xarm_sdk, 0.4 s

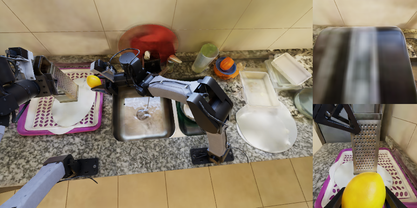R 320 187 173, 3 98 -21, 100 -3 -2, 55. L 302 337 232, 69 4 -72, 7 -100 0, 65. Camera 9 -3 707, 35 -9 -93, -9 -99 6
right.set_servo_cartesian([319.6, 187.0, 173.3, -175.8, -77.7, 84.0])
right.set_gripper_position(509)
left.set_servo_cartesian([302.2, 337.1, 232.3, 179.8, -44.1, 3.9])
left.set_gripper_position(597)

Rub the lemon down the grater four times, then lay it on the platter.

right.set_servo_cartesian([323.6, 214.5, 165.4, -173.8, -79.5, 85.1])
right.set_gripper_position(127)
left.set_servo_cartesian([293.4, 327.5, 189.2, 178.0, -45.3, 4.5])
left.set_gripper_position(225)
